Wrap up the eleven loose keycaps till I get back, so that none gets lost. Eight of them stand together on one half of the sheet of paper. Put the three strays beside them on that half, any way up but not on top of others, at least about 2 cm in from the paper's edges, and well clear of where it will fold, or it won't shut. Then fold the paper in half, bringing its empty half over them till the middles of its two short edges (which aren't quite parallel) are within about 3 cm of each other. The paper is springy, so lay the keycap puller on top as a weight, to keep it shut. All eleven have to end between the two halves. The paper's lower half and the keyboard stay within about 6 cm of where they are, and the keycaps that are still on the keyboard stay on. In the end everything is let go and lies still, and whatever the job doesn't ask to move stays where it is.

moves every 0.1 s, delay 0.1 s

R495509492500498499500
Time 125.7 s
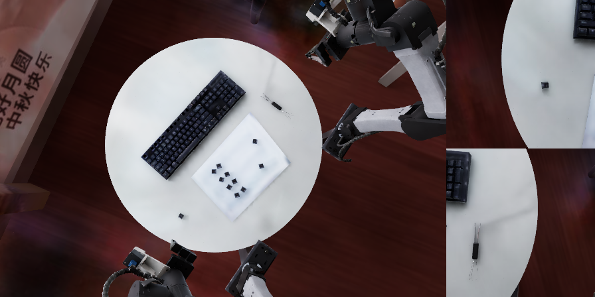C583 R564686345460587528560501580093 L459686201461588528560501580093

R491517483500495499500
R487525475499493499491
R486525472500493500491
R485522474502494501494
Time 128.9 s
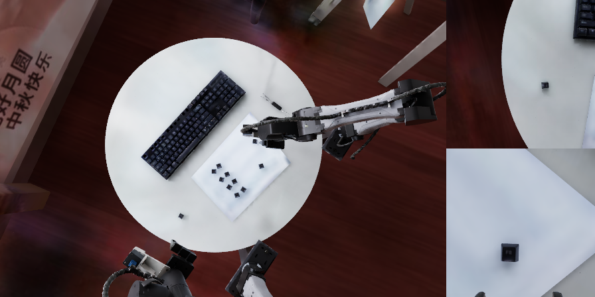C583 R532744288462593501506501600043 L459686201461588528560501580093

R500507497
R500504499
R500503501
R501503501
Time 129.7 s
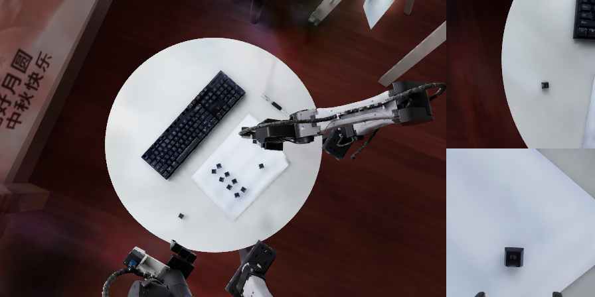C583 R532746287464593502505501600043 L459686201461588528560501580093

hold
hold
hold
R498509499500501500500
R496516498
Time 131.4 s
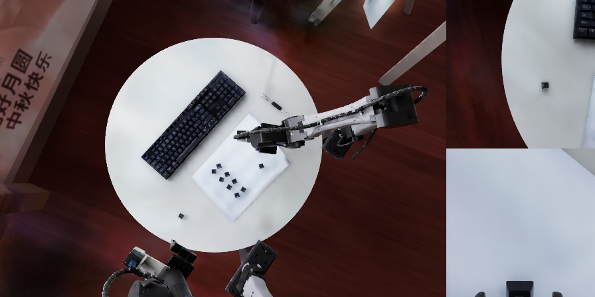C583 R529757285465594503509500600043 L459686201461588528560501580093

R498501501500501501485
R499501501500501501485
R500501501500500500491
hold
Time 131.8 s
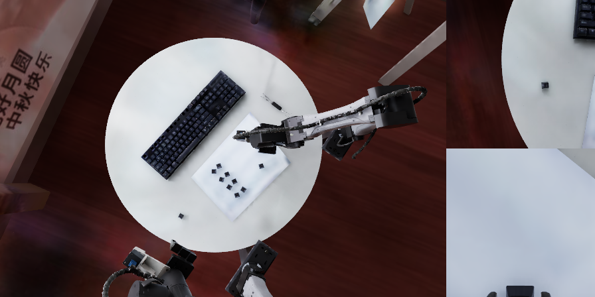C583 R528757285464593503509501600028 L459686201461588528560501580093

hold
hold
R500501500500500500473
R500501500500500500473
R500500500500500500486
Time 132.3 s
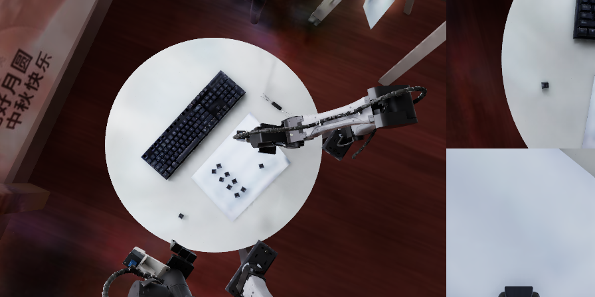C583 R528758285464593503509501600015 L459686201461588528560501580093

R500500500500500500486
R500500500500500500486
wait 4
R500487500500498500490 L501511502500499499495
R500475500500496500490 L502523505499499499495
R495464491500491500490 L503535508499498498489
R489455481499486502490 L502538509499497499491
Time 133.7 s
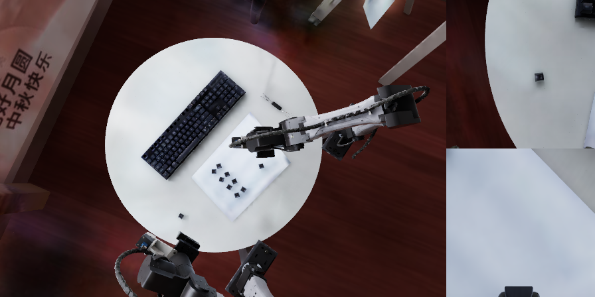C583 R523746279462592499494499600015 L462706205468591525560500580075

R489498469499489497490 L496520507502496503500
R488497469499489498490 L495520506502495503491
R485494466499489499490 L495522507501495502491
R479493458499486500490 L498531508500496501495
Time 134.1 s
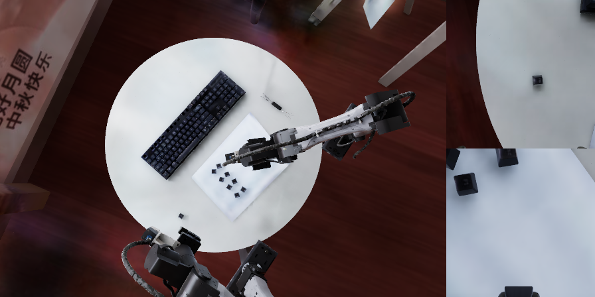C583 R518746269465593494482500598015 L463715207468592524558500581066

R484494467499489500490 L498524506500496501500
R486495468499489500490 L496525506501496501491
R485495467499489499490 L496527507501495501491
R480494460499487499490 L498535508500495500495
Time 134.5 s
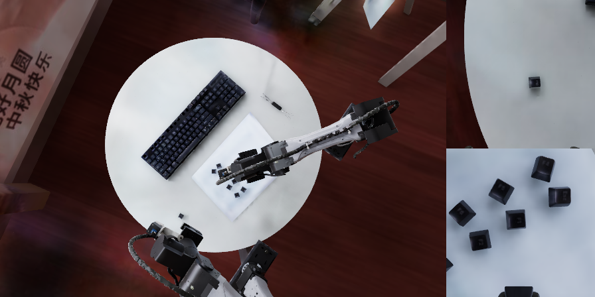C583 R513746259465593491473499596015 L464723209468592523557500582060

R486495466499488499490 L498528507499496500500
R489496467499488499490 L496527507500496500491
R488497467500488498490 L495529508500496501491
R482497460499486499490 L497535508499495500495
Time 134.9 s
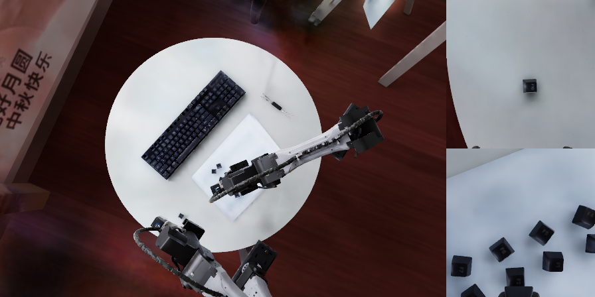C583 R507746249466593487463499593015 L465733211469593521556500583051

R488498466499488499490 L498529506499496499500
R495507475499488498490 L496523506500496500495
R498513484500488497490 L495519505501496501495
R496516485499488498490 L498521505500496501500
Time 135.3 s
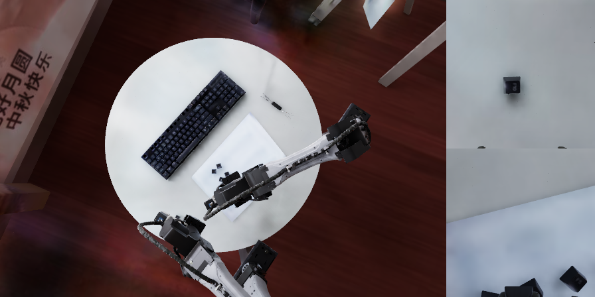C583 R501747239467593483452499588015 L465744214471594520554499584044

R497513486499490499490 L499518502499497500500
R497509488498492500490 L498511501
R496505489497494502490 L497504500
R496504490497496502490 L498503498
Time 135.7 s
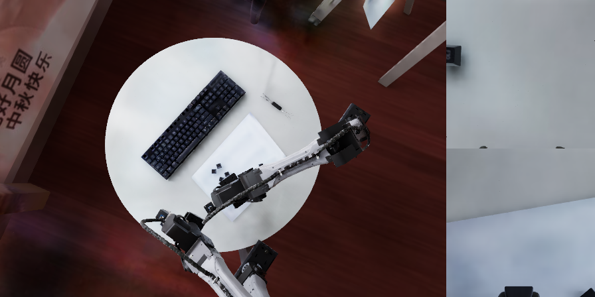C583 R501753238471594482445499584015 L465748215470593520553499584043

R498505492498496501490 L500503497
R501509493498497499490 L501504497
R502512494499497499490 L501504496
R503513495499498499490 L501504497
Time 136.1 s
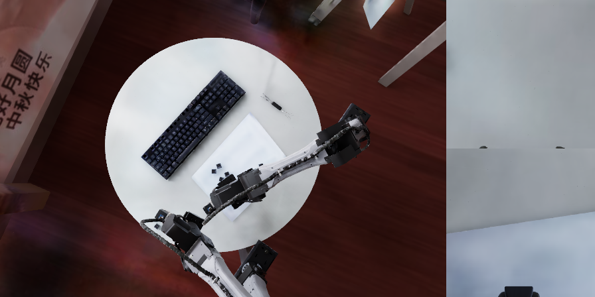C583 R499754237469593481444499583015 L464748215469593520553499585043

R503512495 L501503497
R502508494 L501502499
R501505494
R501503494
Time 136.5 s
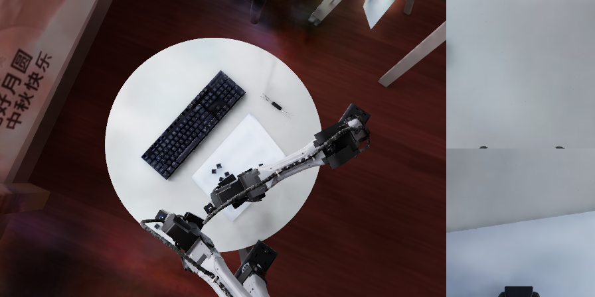C583 R500757237470593481444499583015 L464749215470593518552500585043

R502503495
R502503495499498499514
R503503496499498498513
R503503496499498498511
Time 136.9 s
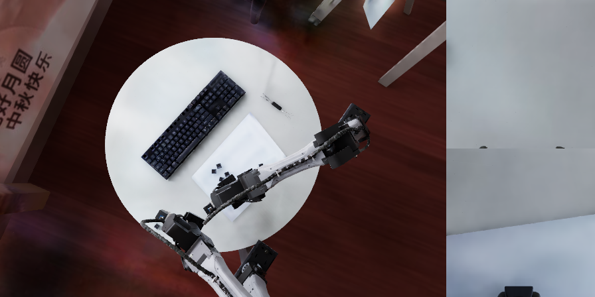C583 R499757236469593480444499583021 L464749215470594518552500586043

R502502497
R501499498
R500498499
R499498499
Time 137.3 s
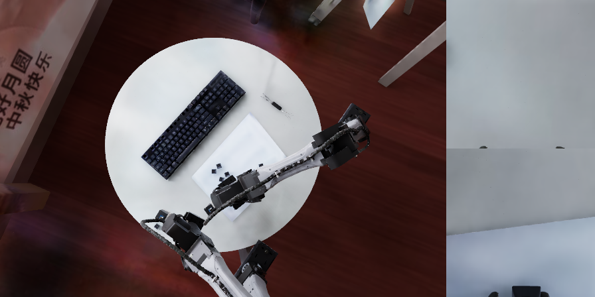C583 R500758236471593479442500582027 L464749215470594518552500586043

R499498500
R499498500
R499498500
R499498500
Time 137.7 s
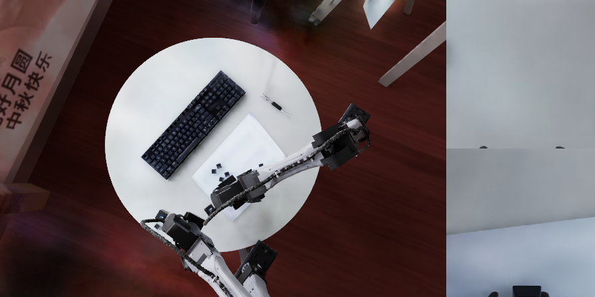C583 R500758235471594479442501582027 L464749215470594518552500585043

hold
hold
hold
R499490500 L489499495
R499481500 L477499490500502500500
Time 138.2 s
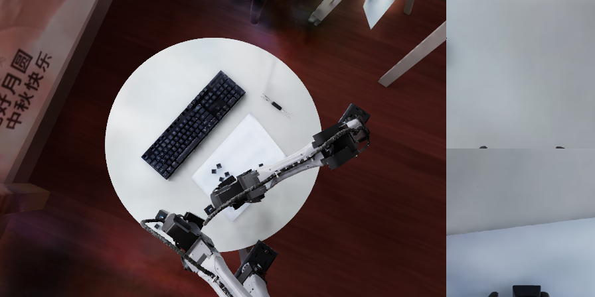C583 R500757235472594479442501582027 L464749215470594518552500585043

R499474500 L465498487500504500500
R501471501 L455494488502505502500
R503470502 L453490492503508503500
R510467513500506501500 L456492494503509503500
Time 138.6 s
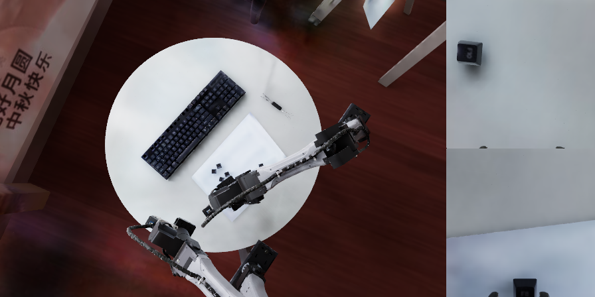C583 R499753235472594479442501582027 L455751208472595515551501586043

R516463523499511502500 L458494496503509503500
R517464525499513503500 L467494499503508503500
R519469531499515504500 L476497502503507503500
R518479538500518505500 L483498505503506503500
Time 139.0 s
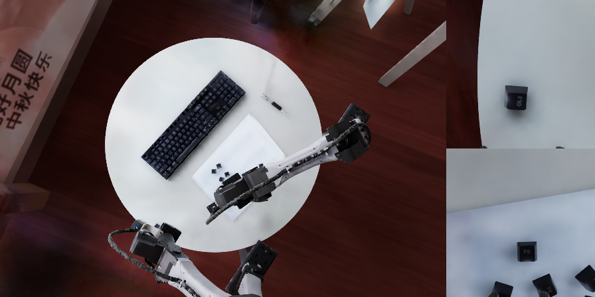C583 R504746238472594480446502584027 L445752205473595517555501584043

R522488546500520504500 L485501506503504503500
R512488535500517505500 L486499506503503503500
R509485532499517507500 L486499506504502504500
R509485533499517508500 L485499506504501504500
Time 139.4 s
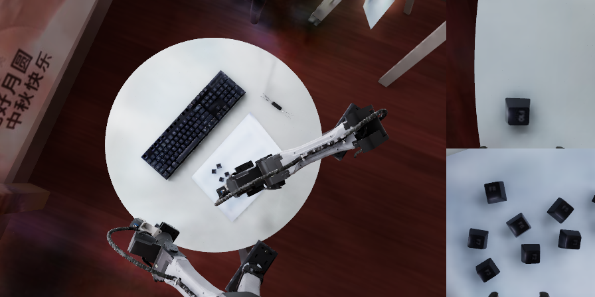C583 R513745249470594486459501591027 L444755206474595517557501582043

R518488541499519507500 L485502506504501504500
R511487534499516507500 L488502505503501503500
R510487533499516507506 L490501504503501502500
R511488534499517507506 L491500504503501502500
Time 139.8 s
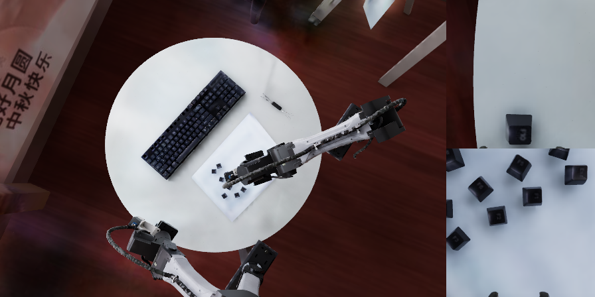C583 R519744258468594490471500596027 L442756207473595518558501582043

R519492542500519506500 L491501504503501502500
R513490534500516506500 L492500503502501502500
R513490534500516507500 L492500503502501502500
R514491535500517507500 L492501503502501502500
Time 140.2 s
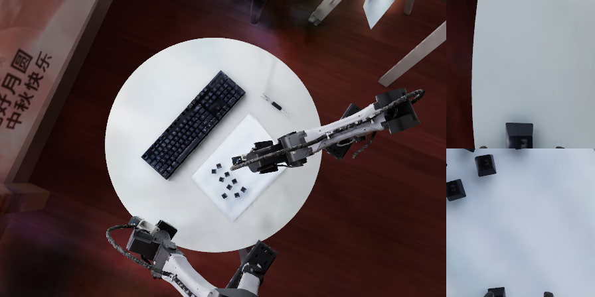C583 R524743267465594495484500599032 L441757207473594519558501582043

R521494543501519506500 L492502503
R515492535501516506500 L493501503
R514492534501516506500 L493500503
R517494536501517505500 L493500503
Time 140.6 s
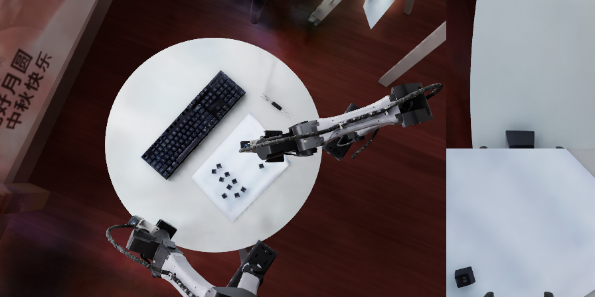C583 R530742277462592500499499600032 L440759208473594519558501582043

R523496543501519505500 L493502503
R518496534501516504500 L494501503
R519496534502515504500 L494500503
R521498536502516504500 L496500502
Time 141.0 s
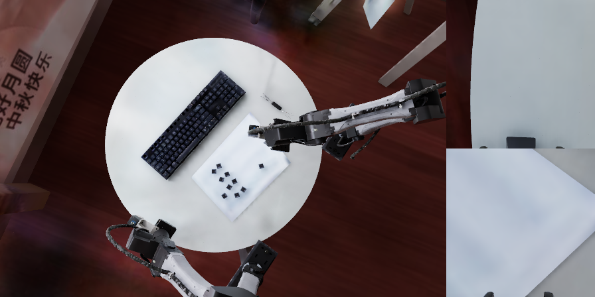C583 R536741287460592505513500599032 L440759208472594519558501582043

R528500544502519503500 L496500502
R521498535502515503500 L496500502
R521497533502515503506 L496500502502501501484
R524500535502515502506 L497500502502501500484
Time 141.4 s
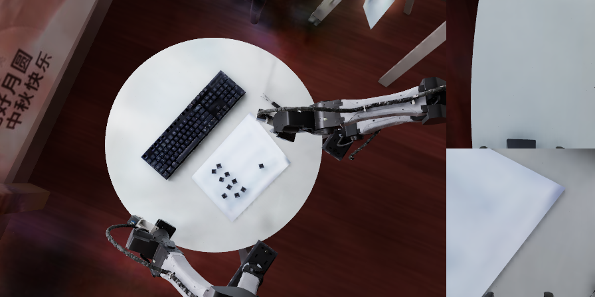C583 R542741296459591511526500596032 L439759208472594519558501582043

R530501542502518502500 L498500501501500500491
R524500533502515502500
R524500531502514501500
R524502531502513501500
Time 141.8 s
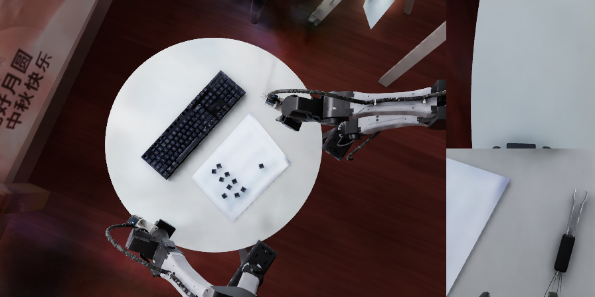C583 R548740307460590517541501591038 L439759208471594520558501581027

R526503534501514501500
R524502529501512501500
R517502517501507501500
R514503512501505501500 L500500500500500500473
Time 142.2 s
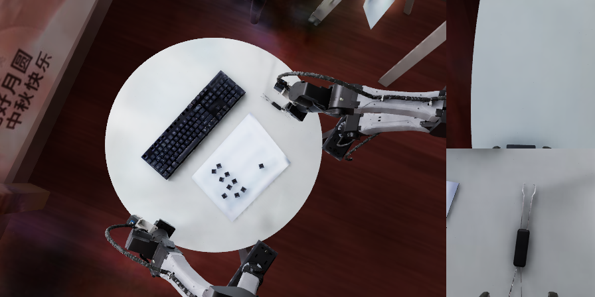C583 R554740317462589524554501584038 L439759209471594521558500581027

R514503511501504500500 L500500499500500500473
R514503513501505500500 L501500500500500500485
R512502511501505501500 L501500500500500500485
R511502509501504501500 L501500500500500500485
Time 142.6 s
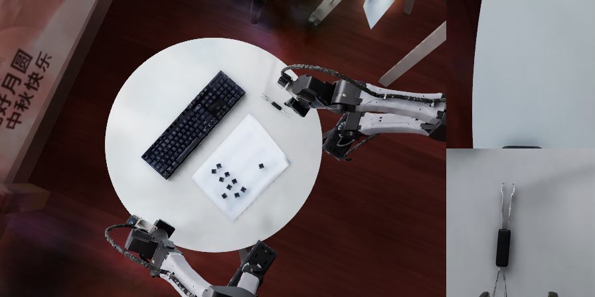C583 R556740320463589525558501582038 L438759209471593521558500582015

R511502508501504501500
R511502509501504501500
R511503508501504501500
R510503506
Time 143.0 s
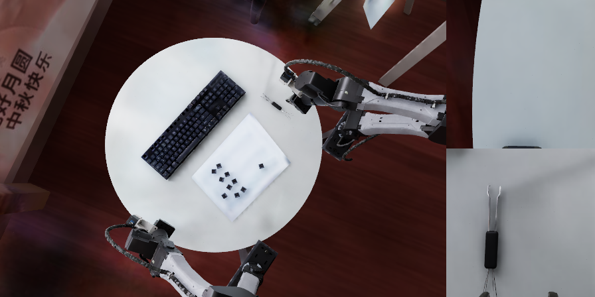C583 R558740323464589527561501579038 L438759209471593521558500582015

R508503503
R506502502
R506502501
R505503501
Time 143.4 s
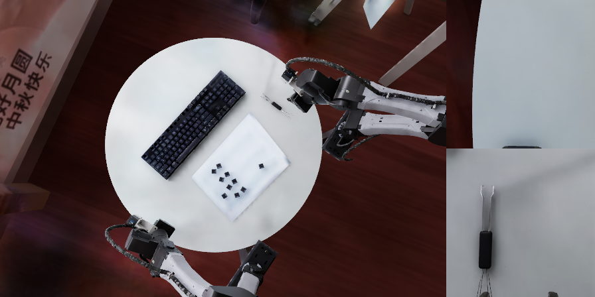C583 R559740324464589527562501578038 L438759209471593521558500582015

R505502501
R504502502
R502500502
hold
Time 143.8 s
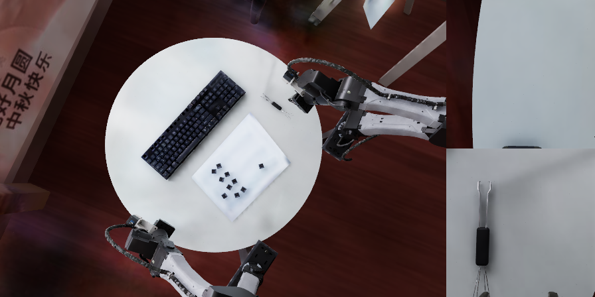C583 R560740324464589527562501578038 L438759209471593521558500582015

hold
R499499501
R499499501
hold
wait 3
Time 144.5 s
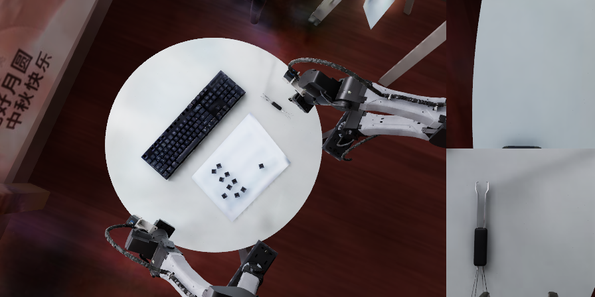C583 R561740324464589528563501578038 L438759209471593521558500582015

hold
L501489499500502500490
L501477499500503500490
L509462507500511500490
L513448514500517501490
L519453524501519503490
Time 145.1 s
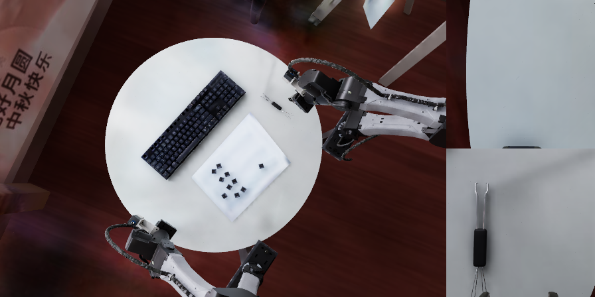C583 R561740324464589528563501578038 L441756208475594521561499579015

L527467530501519502490
L535484532500518500490
L537493531500516499490
L537494529500514500490
